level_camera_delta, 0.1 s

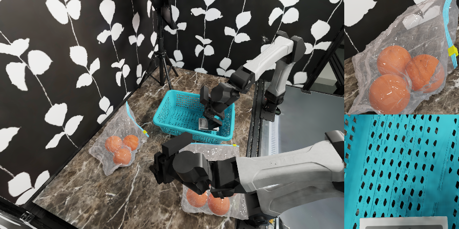R 184 608 558, -53 85 6, 14 2 99, 64. L -49 531 293, -69 33 64, 72 23 66, 39. Camera 677, 0 70 71, 100 0 0

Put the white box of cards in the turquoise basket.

R500518503504502502460 L500500500500500500499
